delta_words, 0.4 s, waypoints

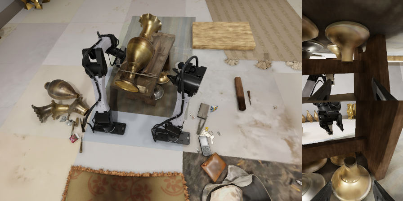R 70 755 642, -75 12 65, 65 3 76, 61. L -183 735 750, 77 64 -3, 3 1 100, 61. Camera 855, -7 86 50, 100 8 0

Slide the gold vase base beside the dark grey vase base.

R right 3 up 3 tipaway 1 open 1 L tipaway 0 open 1
